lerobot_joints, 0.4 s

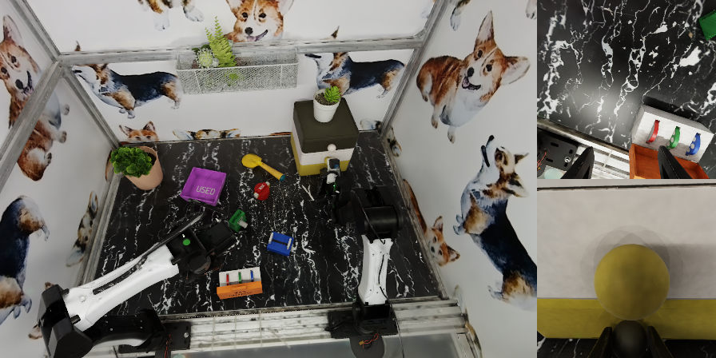R joints 0 125 49 62 -3 -1, 525 -281 42, 96 9 -26, 9 -100 0, 29. L joints -55 76 65 -76 -13 -78, 156 150 146, 21 10 -97, 40 -91 -1, 55. Camera -110 -26 954, 56 -3 -83, -6 -100 -1
{"right_j1.pos": -0.1, "right_j2.pos": 125.5, "right_j3.pos": 49.4, "right_j4.pos": 62.1, "right_j5.pos": -3.3, "right_j6.pos": -1.2, "right_grip.pos": 31, "left_j1.pos": -55.4, "left_j2.pos": 75.6, "left_j3.pos": 64.6, "left_j4.pos": -76.3, "left_j5.pos": -13.3, "left_j6.pos": -78.4, "left_grip.pos": 59}

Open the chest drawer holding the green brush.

{"right_j1.pos": -0.1, "right_j2.pos": 126.6, "right_j3.pos": 50.0, "right_j4.pos": 61.6, "right_j5.pos": -3.3, "right_j6.pos": -1.1, "right_grip.pos": 24, "left_j1.pos": -55.4, "left_j2.pos": 75.6, "left_j3.pos": 64.6, "left_j4.pos": -76.3, "left_j5.pos": -13.3, "left_j6.pos": -78.4, "left_grip.pos": 60}
